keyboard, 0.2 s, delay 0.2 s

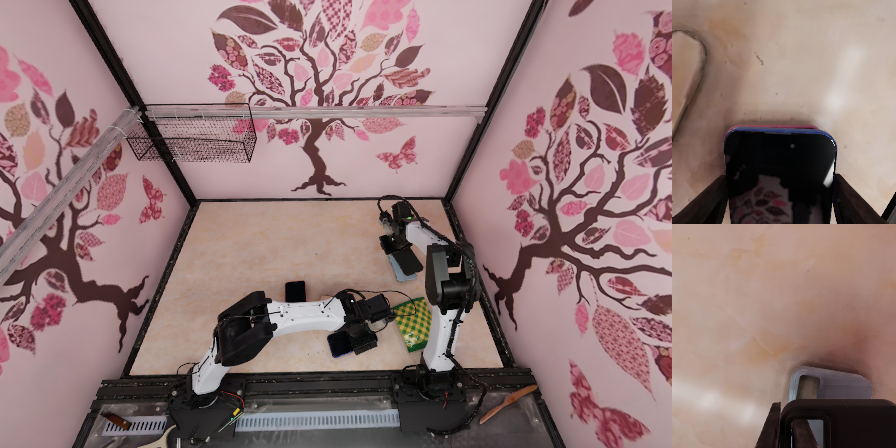R 201 843 582, -13 93 34, 94 0 35, 6. L 83 872 272, 21 97 8, 32 0 -95, 70. Camera 893, 0 77 64, 100 0 0

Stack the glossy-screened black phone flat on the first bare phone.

R> f4 x6 L> x13
